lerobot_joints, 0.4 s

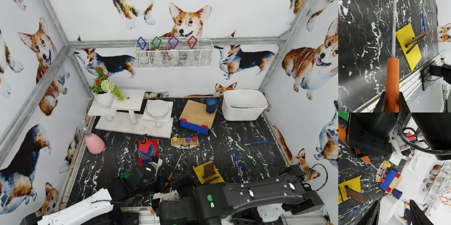R joints 96 93 92 -73 53 -32, 98 37 266, 77 24 -59, 48 39 79, 43. L joints -55 44 24 -22 10 -55, 124 76 114, 28 -69 -67, -20 -72 66, 16. Camera -129 67 884, 65 -1 -76, -3 -100 -1
{"right_j1.pos": 95.8, "right_j2.pos": 93.5, "right_j3.pos": 91.6, "right_j4.pos": -73.0, "right_j5.pos": 52.6, "right_j6.pos": -31.5, "right_grip.pos": 47, "left_j1.pos": -54.9, "left_j2.pos": 44.1, "left_j3.pos": 23.5, "left_j4.pos": -21.7, "left_j5.pos": 9.7, "left_j6.pos": -54.6, "left_grip.pos": 17}

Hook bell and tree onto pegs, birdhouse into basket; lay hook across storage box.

{"right_j1.pos": 95.9, "right_j2.pos": 93.9, "right_j3.pos": 91.6, "right_j4.pos": -73.1, "right_j5.pos": 52.5, "right_j6.pos": -31.2, "right_grip.pos": 46, "left_j1.pos": -50.0, "left_j2.pos": 61.5, "left_j3.pos": 43.0, "left_j4.pos": -31.8, "left_j5.pos": 9.3, "left_j6.pos": -50.1, "left_grip.pos": 0}
